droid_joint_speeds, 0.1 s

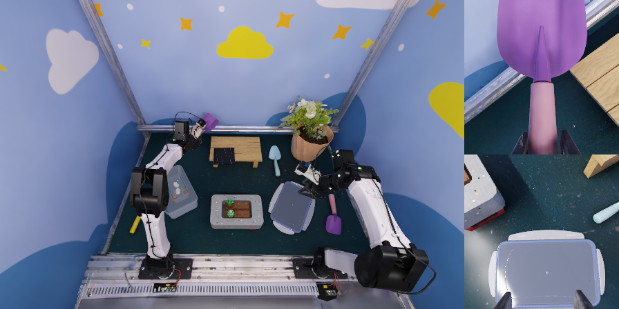R joints -6 72 68 -69 -32 -60, 259 -242 204, 30 48 -82, 85 -52 0, 47. L joints -5 115 91 -11 7 34, 571 229 170, 79 -19 -58, -47 -79 -38, 23. Camera -121 65 880, 63 -2 -78, -1 -100 2

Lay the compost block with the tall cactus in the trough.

[0.00, 0.00, 0.00, 0.00, 0.00, 0.00, 0.49, -0.05, 0.08, 0.04, -0.12, -0.16, -0.58, 0.87]
